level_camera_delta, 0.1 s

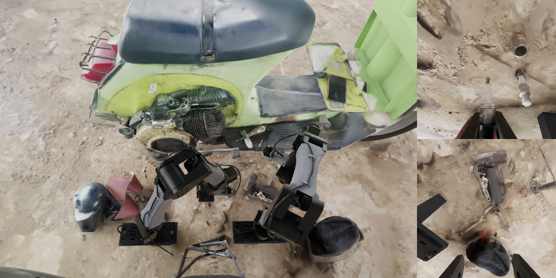R 307 839 340, 0 100 0, 63 0 78, 55. L -18 1035 334, -30 95 10, 4 12 -99, 18. Camera 1142, 2 86 51, 100 -2 0

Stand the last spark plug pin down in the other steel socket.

R500500500500500500501 L508484486494498529482
